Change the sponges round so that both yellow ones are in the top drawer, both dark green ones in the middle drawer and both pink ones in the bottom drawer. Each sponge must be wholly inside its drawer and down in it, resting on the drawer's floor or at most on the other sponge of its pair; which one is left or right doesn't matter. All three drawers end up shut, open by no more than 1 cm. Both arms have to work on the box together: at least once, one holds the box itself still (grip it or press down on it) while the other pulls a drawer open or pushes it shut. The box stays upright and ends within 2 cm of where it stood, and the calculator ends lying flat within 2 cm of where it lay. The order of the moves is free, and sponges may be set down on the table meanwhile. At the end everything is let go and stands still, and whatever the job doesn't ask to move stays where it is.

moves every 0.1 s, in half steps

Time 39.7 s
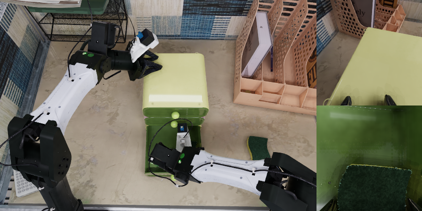C565 R521709302515588546599483499079 L499655360587544523527498404035

R502510496 L482588491471488518500
R502510496 L484588491471490518500
R502510496 L482588491471488518500
R502510496 L482588491471488518500
R502510496 L482588491471488518500
R502510494 L484588491471488518500
R502510494 L482588491473490517500
R502510492494500498500 L482588491473488517500
R502510492494500498500 L482588491471488518500
R502508492494500498495 L482588491471488518500
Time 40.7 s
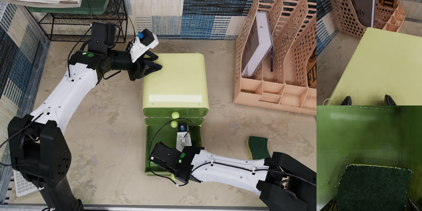C565 R521709303515588546599484499079 L499655360587544523527498404035

R502508492494498498495 L482588491471488518500
R502508492494500498490 L482588491471488518500
R504508492496500498490 L482588491471488518500
R506506492496500496490 L482588491471488518500
R508506492496500496490 L482588491471488518500
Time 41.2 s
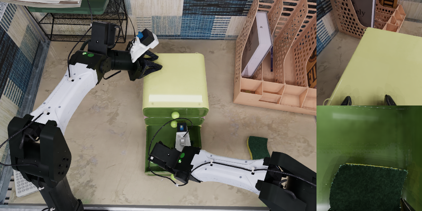C565 R520710303513588546599486499064 L499655360587544523527498404035

R508506492496500494490 L482588491471488518500
R510506491496500494490 L482588491471488518500
R510504491496500494495 L482588491471488518500
R510504491496500494495 L482588491471488518500
R511490477496500494495 L482588491471488518500
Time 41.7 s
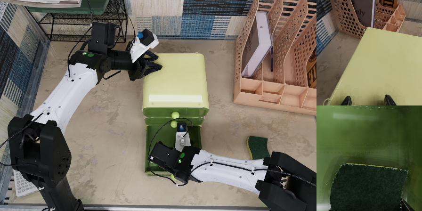C565 R519710303513588546599486499063 L499655360587544523527498404035

R512474461496500494505 L482588491471488518500
R518446461496500494500 L482588491471488518500
R520416463496500494500 L482588491471488518500
R515378477 L482588491471488518500
R505350488 L482588491471488518500
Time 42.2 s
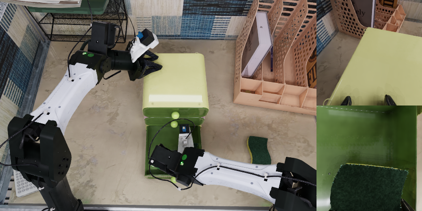C565 R522701299516589543599483499063 L499655360587544523527498404035

R530350490500500506500 L482588491471488518500
R565364487500500506500 L484588491471490518500
R599408483498500506500 L484588491471490518500
R610444488498500506500 L484588491471488518500
R610476488496498504500 L482588491471488518500
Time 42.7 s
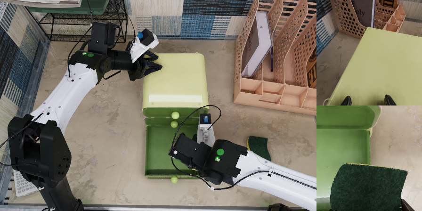C565 R534682298510589544599490497063 L499655360587544523527498404035

R570486490 L482588491471488518500
R560484495500494506500 L482588491471488518500
R562486499503494510500 L482588491471488518500
R580488498503494514500 L482588491471488518500
R556480501505494512500 L482588491471488518500
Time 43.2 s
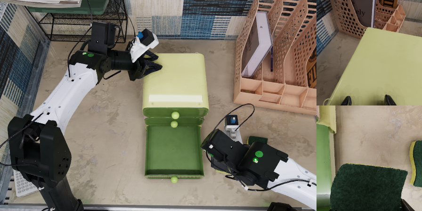C565 R551683297509591542600493496063 L499655360587544523527498404035

R538500508505492512500 L482588491471488518500
R531526514505492510500 L482588491471488518500
R543548516503494510500 L482588491471488518500
R523552523507492512500 L482588491471488518500
R496552534511490513500 L484588491471490518500
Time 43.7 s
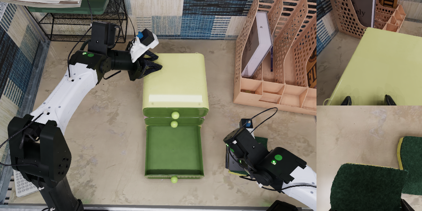C565 R562693297507592539600494496063 L499655360587544523527498404035

R478558541513490513500 L482588491471488518500
R476534537513492511500 L482588491473488517500
R476534537515496511500 L482588491471488518500
R476540539517496511500 L482588491471488518500
R482540533512498509500 L482588491471488518500
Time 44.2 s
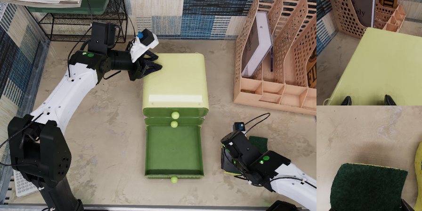C565 R561708299505592538600495499063 L499655360587544523527498404035

R485534525512498509500 L482588491471490518500
R479516527515498511500 L482588491471488518500
R479504523515498511522 L482588491471488518500
R483498519511498509522 L484588491471488518500
R487492515508498508514 L482588491471488518500
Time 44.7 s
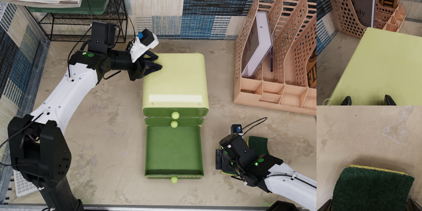C565 R560713301503591542600498499084 L499655360587544523527498404035

R491492511506500506500 L482588491471488518500
R492492508504500504500 L482588491471488518500
R492492508 L482588491471490518500
R494448502510500503500 L482588491471488518500
R494402498518500503500 L482588491471488518500
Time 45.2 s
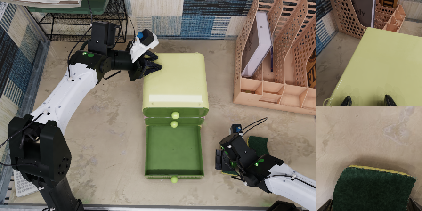C565 R560711301502591542600498500084 L499655360587544523527498404035

R488362499528500503500 L482588491471488518500
R478338503534502502500 L484588491471490518500
R460356500538506498495 L482588491471488518500
R448378497540508494495 L482588491471488518500
R436416501540512494491 L482588491471488518500
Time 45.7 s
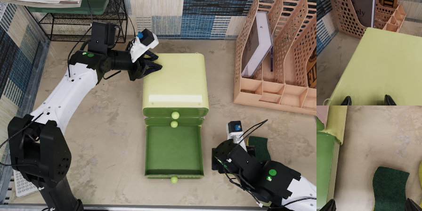C565 R549687299497580559600499507079 L499655360587544523527498404035

R434436511542516498494 L482588491471488518500
R435448521542518504500 L482588491471488518500
R427452526544516508493 L482588491471488518500
R413450530547514514495 L482588491471488518500
R405452529547512518500 L482588491471488518500
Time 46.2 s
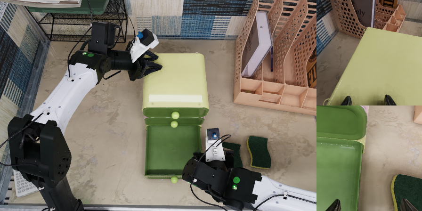C565 R535687300503569572599490505069 L499655360587544523527498404035

R401454529545510520493 L482588491471488518500
R399454529545510520495 L482588491471488518500
R397454529545510520495 L482588491471488518500
R406460543549508520500 L482588491471488518500
R421468556551506519500 L482588491471488518500
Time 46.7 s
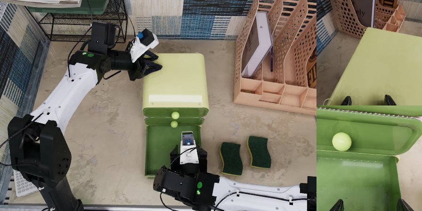C565 R518689304503554584600492502062 L499655360587544523527498404035

R433470562549506518500 L482588491471488518500
R449466563541504516500 L482588491471488518500
R469464560533506512500 L482588491471488518500
R481462555527506511500 L484588491471490518500
R484464545523504511500 L482588491471488518500
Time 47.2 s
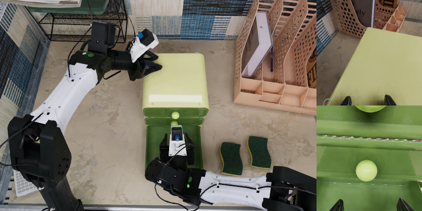C565 R511690314501539592600495501062 L499655360587544523527498404035

R487468529518502507500 L482588491471488518500
R491470524514502507500 L482588491471488518500
R493470522512504507500 L482588491471488518500
R497474524510504505500 L484588491471490518500
R497476524508504506500 L482588491471488518500
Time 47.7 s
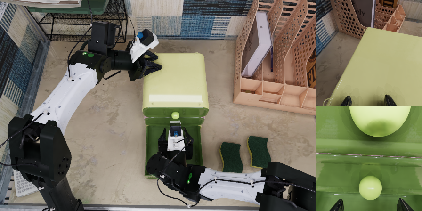C565 R510689317500535594600496501062 L499655360587544523527498404035

R497478524506504506500 L482588491471488518500
R495478520506504506500 L482588491471488518500
R493478514506502508500 L482588491471488518500
R488478509504500508500 L482588491471488518500
R488476507505500510500 L482588491471488518500
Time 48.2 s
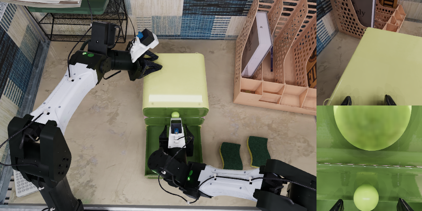C565 R511689320502534594600495500062 L499655360587544523527498404035

R488478507504500508500 L482588491471488518500
R488476507504500508500 L482588491471488518500
R488476507504500508500 L482588491471488518500
R490478507505502510500 L482588491471488518500
R490478507505502510500 L482588491471488518500
R490478507505502510500 L482588491471488518500
R490478507505502510500 L482588491471488518500
R490478507505502510500 L482588491471488518500
R490478507505502510500 L482588491471488518500
R490478507505502510500 L482588491471488518500
R490478507505502510500 L482588491471488518500
R490478507505502510500 L482588491471488518500
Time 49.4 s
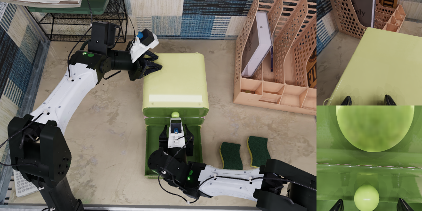C565 R511688320502534594600495500062 L499655360587544523527498404035

R490478505504500508500 L482588491471490518500
R492482504504500508500 L482588491471488518500
R496488502 L482588491471488518500
R498490502 L482588491471488518500
R500492500 L482588491471488518500
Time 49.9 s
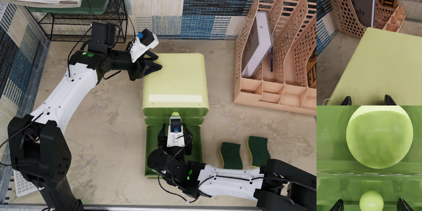C565 R509687321501533594600498500062 L499655360587544523527498404035

R500492500 L482588491471488518500
R500494500 L482588491471488518500
R502494500 L482588491471490518500
R500494500 L482588491471488518500
R500494500 L482588491471488518500
R500494500500500498495 L482588491471488518500
R502494500500500500495 L482588491471488518500
R502494500500500500490 L482588491471488518500
R502494500500500498490 L482588491471488518500
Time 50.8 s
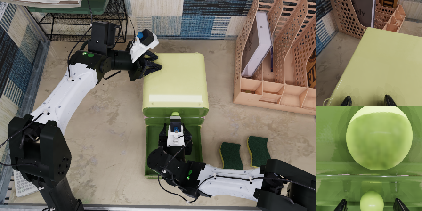C565 R509687321501533594600499500052 L499655360587544523527498404035

R502494500500500498490 L482588491471488518500
R500494500500500498490 L482588491471488518500
R502494498500500498490 L482588491471488518500
R502494500500500498490 L482588491471488518500
R502494500500500498490 L482588491471488518500
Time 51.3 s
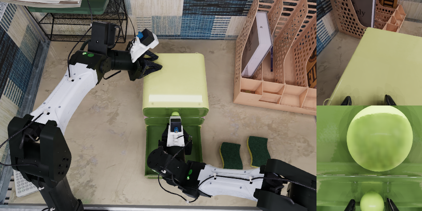C565 R509687321501533595600499500036 L499655360587544523527498404035

R502494498500500498490 L482588491473488517500
R502494498500500498490 L482588491471488518500
R502494498500500498490 L482588491471488518500
R502494498500500498490 L482588491471488518500
R500494498500500500490 L482588491471488518500
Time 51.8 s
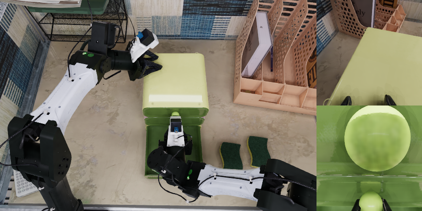C565 R510687321501533595600498499023 L499655360587544523527498404035

R500494498500500500495 L482588491471488518500
R500494500500500500495 L482588491471488518500
R501494478500500500495 L482588491471488518500
R502496456498500500505 L482588491471488518500
R506496428490500501500 L482588491471488518500
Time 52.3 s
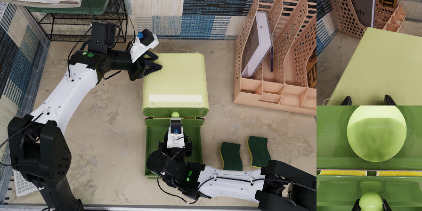C565 R510687320501533594600498499023 L499655360587544523527498404035

R509496407484500499500 L482588491471488518500
R510498413480502499500 L482588491471488518500
R512498413478502499500 L482586491473490517500
R511498409476502499500 L482586491473490517500
R514498413478502501500 L482586491471490518500
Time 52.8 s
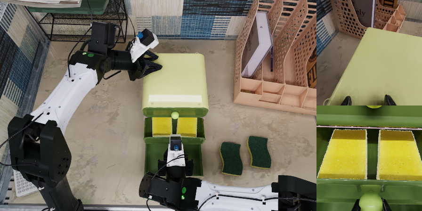C565 R509687304501543590600498500023 L499655360587544523527498404035

R515498409476502501500 L484586491471490518500
R515498407474502501500 L484586491471490518500
R516498413476504499500 L482586491471490518500
R513498411474504499500 L482586491471490518500
R513498409476506499500 L482586491471490518500
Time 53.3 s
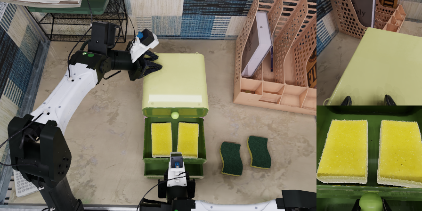C565 R509687286500557582600499501023 L499655360587544523527498404035

R512498431482506499500 L482586491471490518500
R511498443486506499500 L482586491471490518500
R510498451490506499500 L482586491471490518500
R510498465494504498527 L484586491471490518500
R511498479498504498527 L482586491471490518500
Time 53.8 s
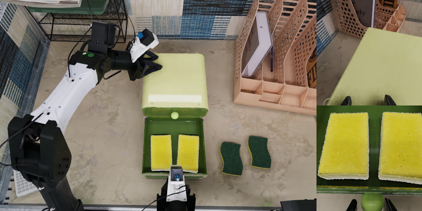C565 R508687276499564577600502500041 L499655360587544523527498404035

R514500491500502494517 L482586491471490518500
R518502495500502492500 L482586491471490518500
R516500495499500490500 L484586491471490518500
R516500495499500490500 L482586491471490518500
R513470483488498491500 L482586491471490518500
